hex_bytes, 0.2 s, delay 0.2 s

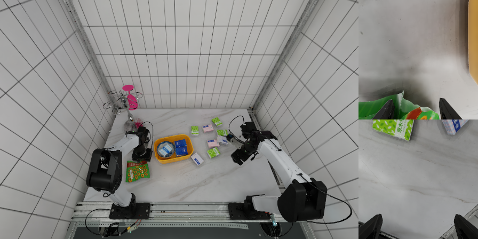R 335 746 367, 1 99 16, 77 -11 63, 93. L -217 840 383, 2 100 -4, 100 -2 -7, 58. Camera 890, 0 76 65, 100 1 0

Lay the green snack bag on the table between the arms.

8008008008008008000278007FB7FE80D7F77FF609
